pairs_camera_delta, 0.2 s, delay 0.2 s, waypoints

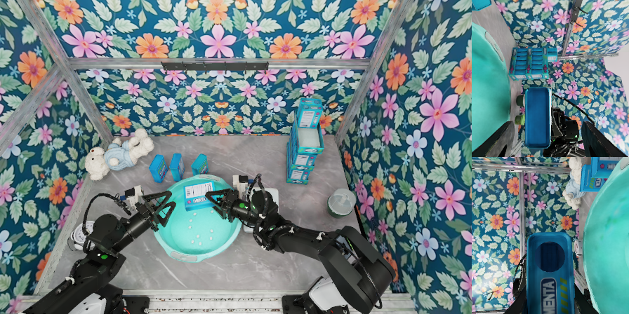R -82 128 772, -92 -28 28, 5 62 78, 33. L -201 131 754, 71 -56 43, 2 -60 -80, 69. Camera 905, 0 -63 -78

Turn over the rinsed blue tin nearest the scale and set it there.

R: position x=+46 y=-19 z=+13 rotation rx=-7.4 ry=+20.4 rz=-2.3 grip=-10 | L: position x=-35 y=+1 z=+19 rotation rx=-3.6 ry=-11.3 rz=+12.7 grip=+1
